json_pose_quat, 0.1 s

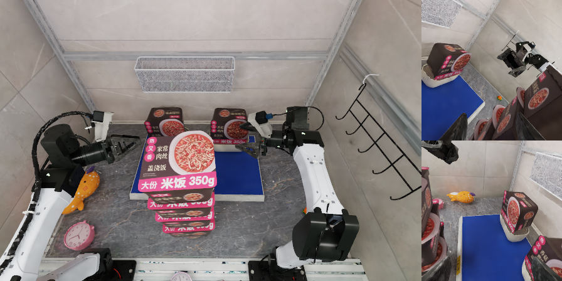R 346 -169 353, 25 94 -21, 97 -24 10, 82. L 286 157 399, 44 -89 -7, -70 -40 59, 50. Camera -110 -73 875, 64 1 -77, 1 -100 0
{"right": {"position": [0.346, -0.169, 0.353], "rotation": [0.358, -0.592, -0.502, -0.519], "gripper": 0.082}, "left": {"position": [0.286, 0.157, 0.399], "rotation": [0.522, 0.712, -0.171, 0.437], "gripper": 0.050}}

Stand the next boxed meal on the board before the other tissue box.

{"right": {"position": [0.292, -0.149, 0.384], "rotation": [0.414, -0.600, -0.488, -0.480], "gripper": 0.083}, "left": {"position": [0.255, 0.155, 0.400], "rotation": [0.577, 0.718, -0.130, 0.368]}}
